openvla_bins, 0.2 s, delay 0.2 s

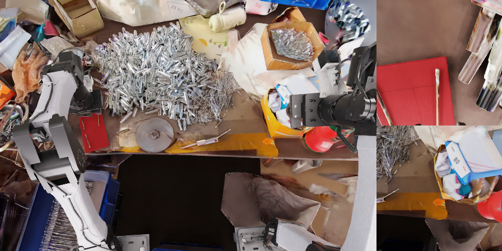R 279 -40 586, -1 -10 100, 100 -5 0, 92. L -322 -46 882, 1 34 94, 98 -19 6, 29. Camera 841, 0 -39 -92

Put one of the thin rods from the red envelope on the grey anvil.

128 128 128 128 128 128 255 128 129 128 128 128 128 79
